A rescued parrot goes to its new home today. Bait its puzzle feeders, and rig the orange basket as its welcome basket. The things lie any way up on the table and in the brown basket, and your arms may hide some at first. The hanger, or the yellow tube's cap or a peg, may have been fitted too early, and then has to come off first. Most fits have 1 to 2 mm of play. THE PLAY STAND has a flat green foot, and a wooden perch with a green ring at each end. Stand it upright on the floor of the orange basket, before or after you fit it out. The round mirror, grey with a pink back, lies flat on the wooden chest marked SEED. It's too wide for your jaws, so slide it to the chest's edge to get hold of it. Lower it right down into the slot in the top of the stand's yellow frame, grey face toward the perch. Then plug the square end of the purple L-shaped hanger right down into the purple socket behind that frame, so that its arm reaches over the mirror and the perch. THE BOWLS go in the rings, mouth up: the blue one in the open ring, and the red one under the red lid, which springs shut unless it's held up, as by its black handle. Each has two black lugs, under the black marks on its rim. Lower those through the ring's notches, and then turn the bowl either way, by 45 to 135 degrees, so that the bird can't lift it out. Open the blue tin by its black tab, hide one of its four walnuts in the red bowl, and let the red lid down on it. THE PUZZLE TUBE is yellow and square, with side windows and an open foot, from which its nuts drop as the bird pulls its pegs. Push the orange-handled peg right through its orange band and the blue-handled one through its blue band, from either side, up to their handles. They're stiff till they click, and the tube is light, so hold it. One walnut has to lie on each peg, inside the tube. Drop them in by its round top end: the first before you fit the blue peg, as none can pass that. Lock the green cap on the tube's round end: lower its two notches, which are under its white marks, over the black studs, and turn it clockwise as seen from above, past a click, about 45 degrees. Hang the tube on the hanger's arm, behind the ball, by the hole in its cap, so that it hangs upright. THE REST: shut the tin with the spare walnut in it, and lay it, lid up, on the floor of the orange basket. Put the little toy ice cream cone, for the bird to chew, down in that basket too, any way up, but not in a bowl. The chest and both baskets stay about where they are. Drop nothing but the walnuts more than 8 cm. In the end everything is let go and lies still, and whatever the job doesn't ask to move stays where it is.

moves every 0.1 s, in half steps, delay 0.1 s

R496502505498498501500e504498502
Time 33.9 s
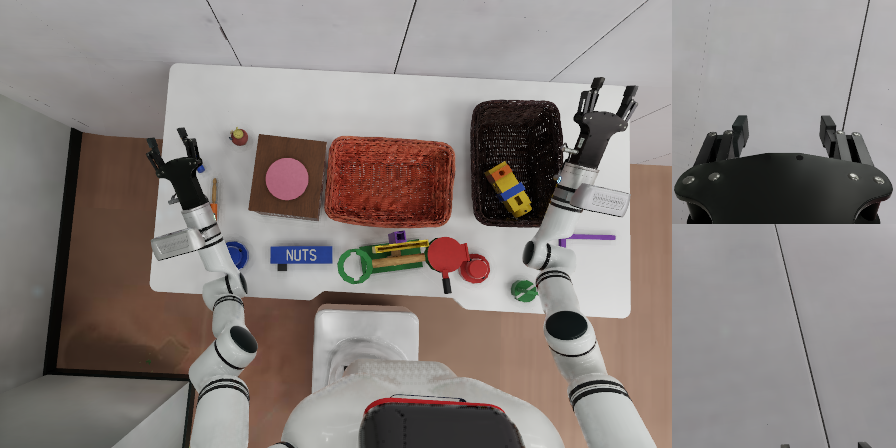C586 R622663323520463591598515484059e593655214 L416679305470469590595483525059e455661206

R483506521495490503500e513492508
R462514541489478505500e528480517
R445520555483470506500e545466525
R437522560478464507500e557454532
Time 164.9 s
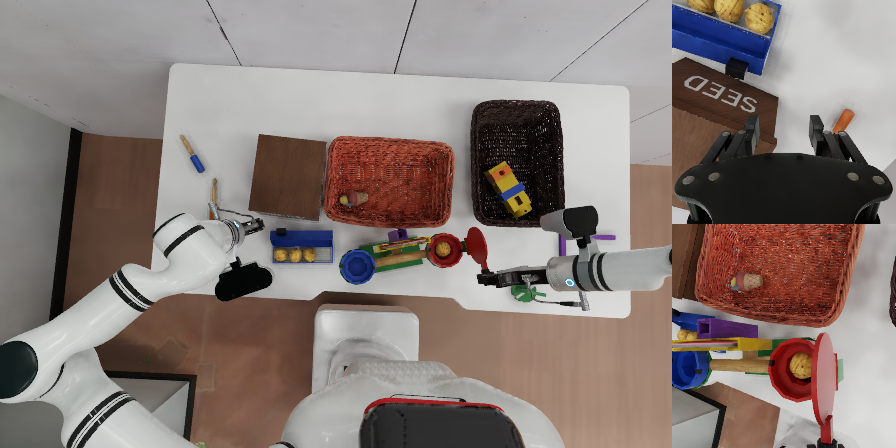C586 R572692236450586491585551516016e622574217 L451705261498599513405503468042e415611215

L457524507503508505500
L451530513505516504500
L434538512506518506500
L458524506503508505500
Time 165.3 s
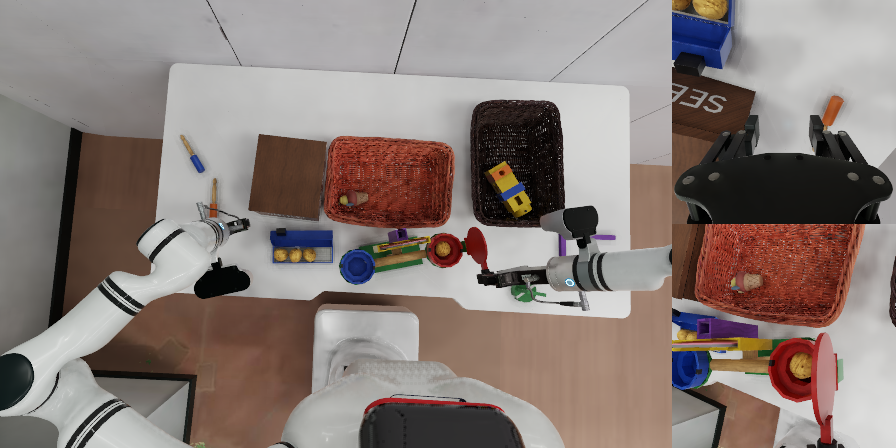C586 R572692236450586491585551516016e622574217 L440711264497598518402500481042e412612210

L458524508503510505500
L456528517505518504500
L448532512503514505500
L465524509505510504500
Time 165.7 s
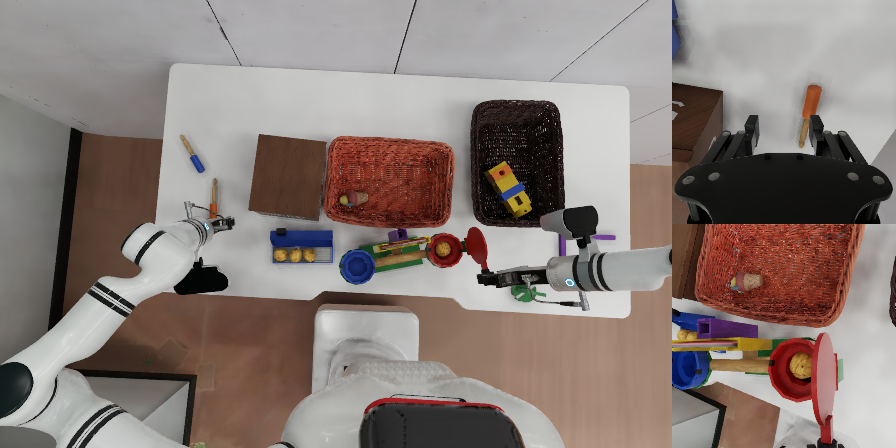C586 R572692236450586491585551516016e622574217 L431716266495598521401497490042e410614207

L477522508504506502500
L482522505501506502500
L486518507
L489516505500504500500
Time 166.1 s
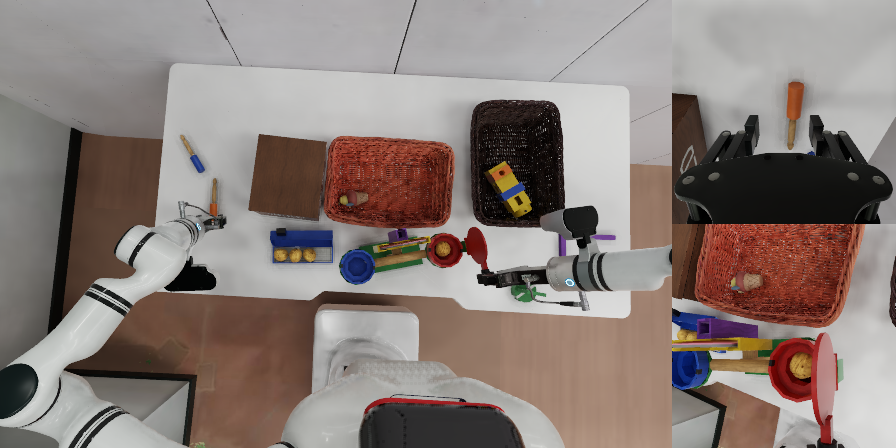C586 R572692236450586491585551516016e622574217 L425721268494597523400494497042e410616206

L491514504
L492512503503502501500
L493512504503504501500
L492514503
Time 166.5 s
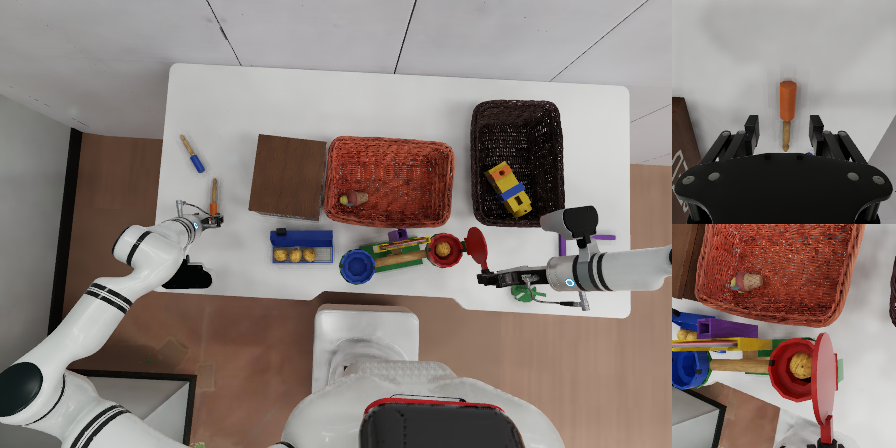C586 R572692236450586491585551516016e622574217 L423723269494597525400494499042e410617206

L494510502
L499506498
hold
hold
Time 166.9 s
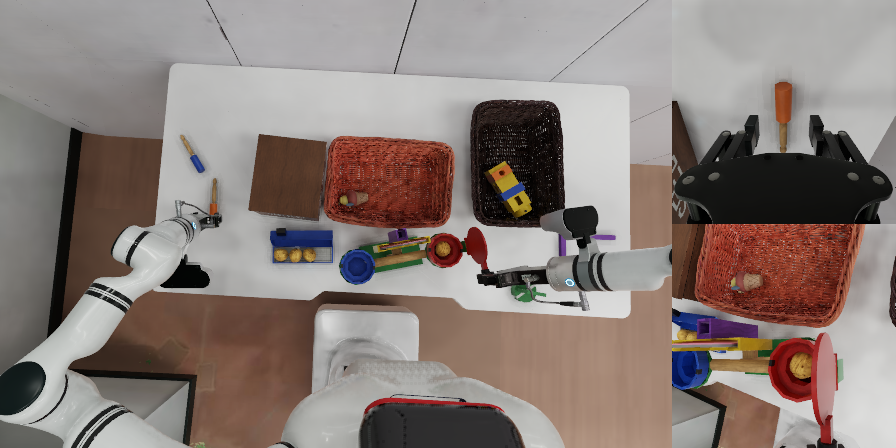C586 R572692236450586491585551516016e622574217 L421724270494597525400493501042e411619206

hold
R492498498 L500530507500502500492
R483496497 L498556516500502500492
R467500493 L503558515500500500495
R457504492 L506546517
R454512492 L504538514
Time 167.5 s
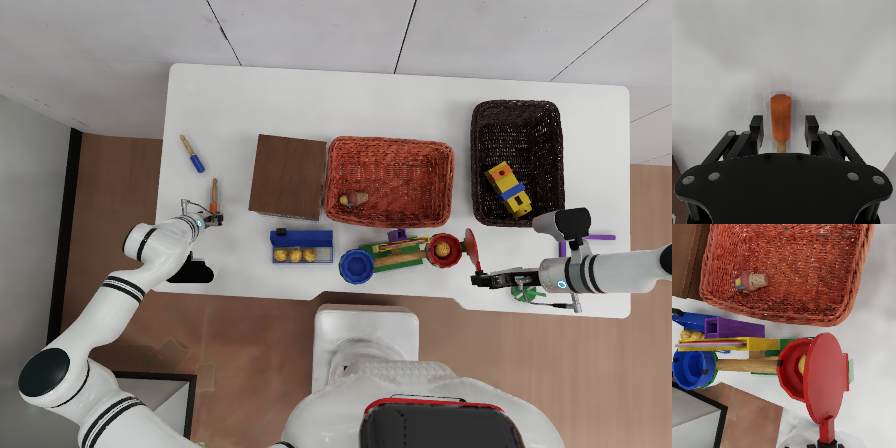C586 R568692236450586491585550515016e620574218 L420734272493597525400493501034e414625208

R457518492 L503534512
R462526494 L504520507
R471528495 L505506504
R481524496 L505500504
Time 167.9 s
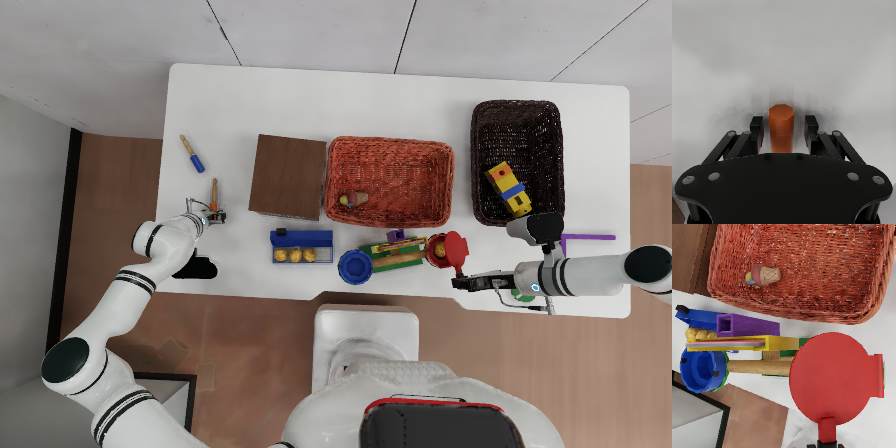C586 R560695234450586490585551516016e617576222 L420739273493597525400493501034e416629210

R486520497 L504500502
R490518499 L504500502
R492516498 L504500502
R494514499 L504500502
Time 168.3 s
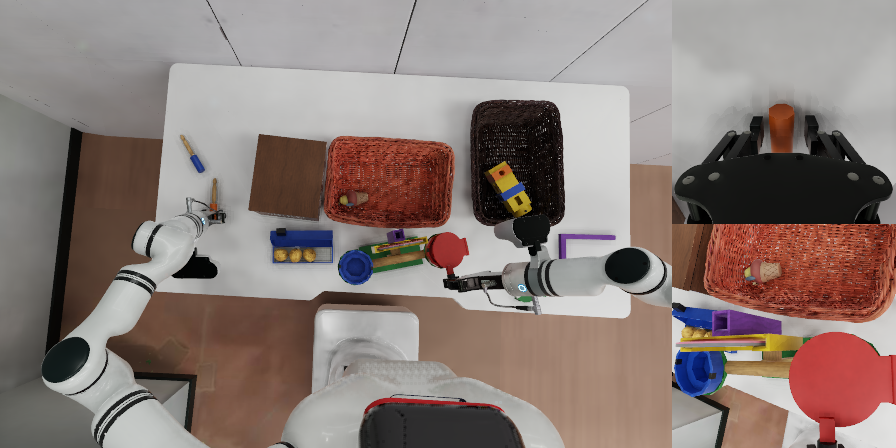C586 R558699234451586491585550516016e616580225 L420739273493597525400493501034e416629210

R496508501 L504500502
R496510501
R496512501
R494514499
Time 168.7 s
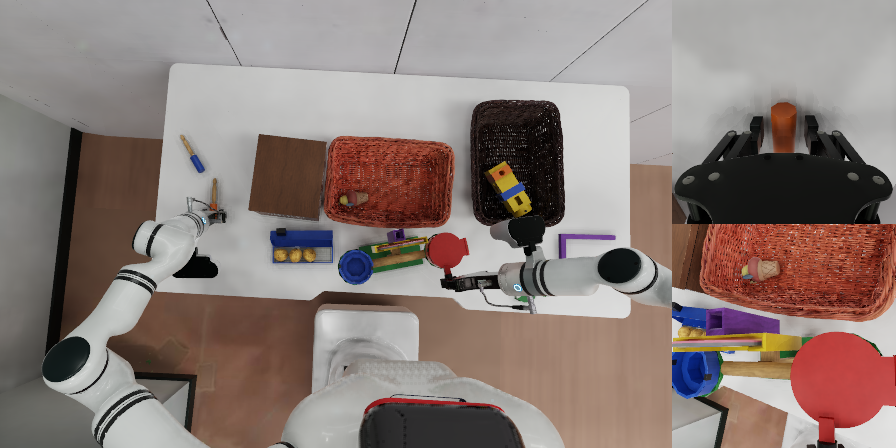C586 R557702233451586491585550516016e616582226 L421739273494597525400493501034e416629210

R497508499
hold
hold
hold
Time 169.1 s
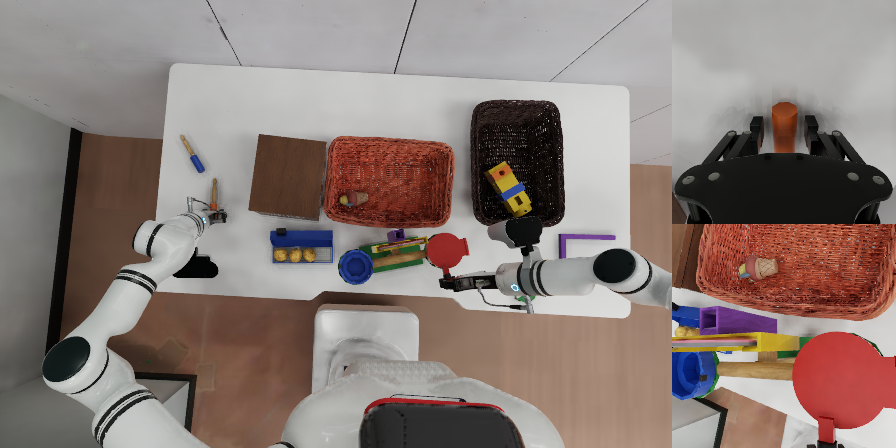C586 R557704233451586491585550516016e616583227 L421739274494597525400493501034e416629210

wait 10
L500500500500500500466
L500500500500500500466
L499500498500500500479
L499500498500500500484
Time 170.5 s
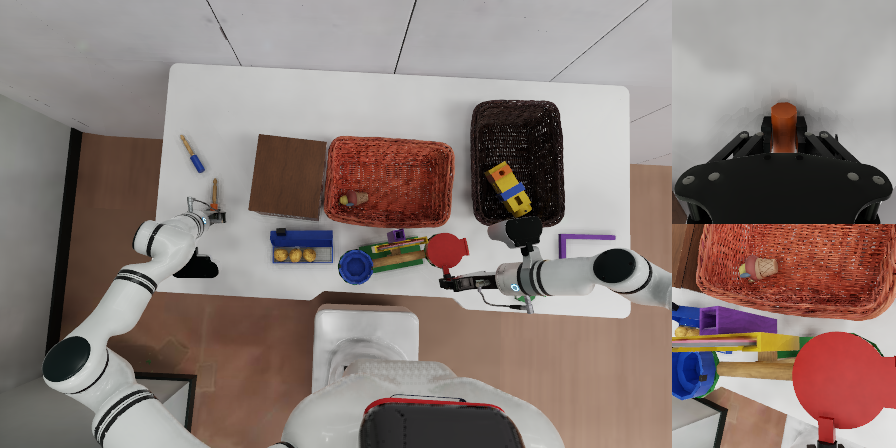C586 R557704233451586491585550516016e616583227 L421739274494597525400493501017e416628210

L500500500500500500484
L499500498500500500484
L499480498
L500462500
L494444502
L494438502
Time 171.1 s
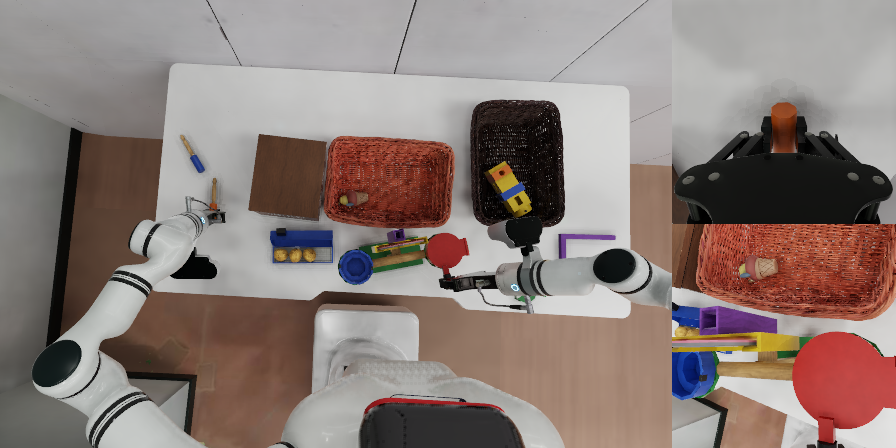C586 R557704233451586491585550516016e616583227 L422734273494597525400494501017e415626209

L493458504
L495484503
hold
hold
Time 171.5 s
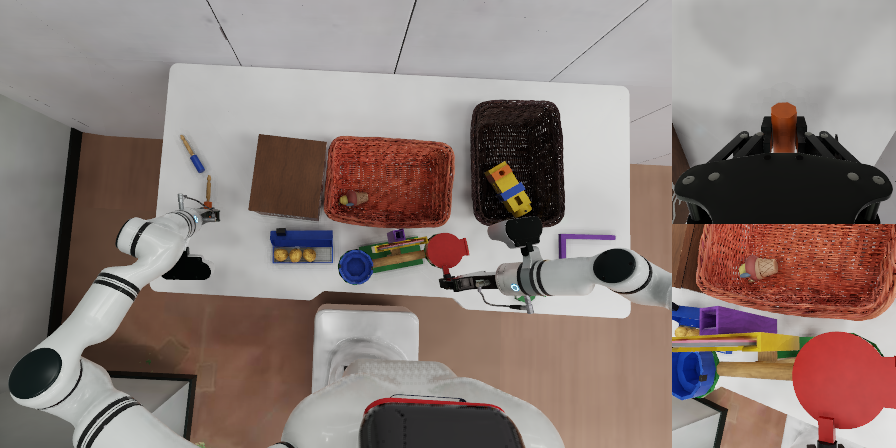C586 R557704233451586491585550516016e616583227 L421728273494597525400493501017e413621209

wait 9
R497498499499500503517
R497498499501500502517
R497498499500500500515
R497496499
hold
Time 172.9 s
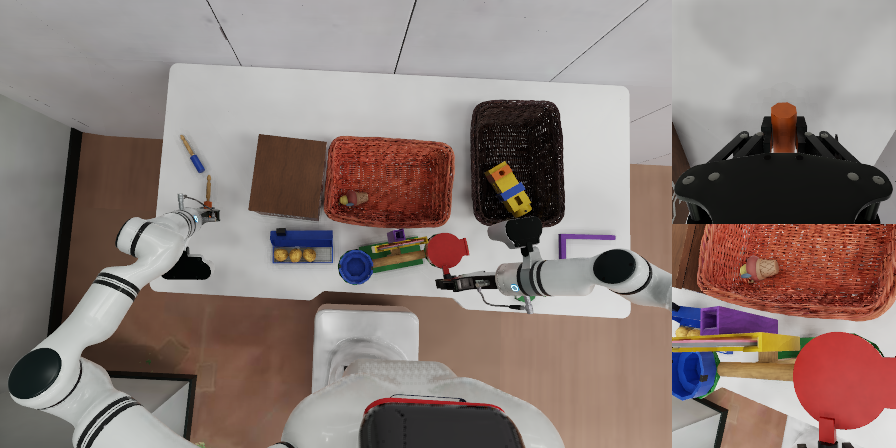C586 R557704234450586491585550516031e616584227 L421728273494597525400493501017e413621209

hold
hold
R506490501
R511480502
R528464506
